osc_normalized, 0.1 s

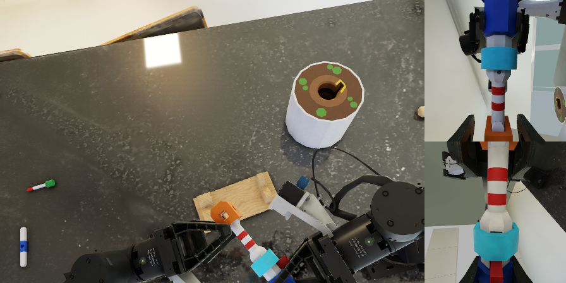R 3 -43 310, -21 94 -28, 18 -24 -95, 30. L 89 10 314, 4 -96 26, 14 -25 -96, 47. Camera 5 8 844, 39 -2 -92, -24 -97 -8

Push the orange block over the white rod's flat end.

[0.002, -0.001, 0.002, 0.001, -0.004, -0.007, 1.00, -0.003, -0.001, 0.001, -0.004, -0.003, -0.001, -0.04]
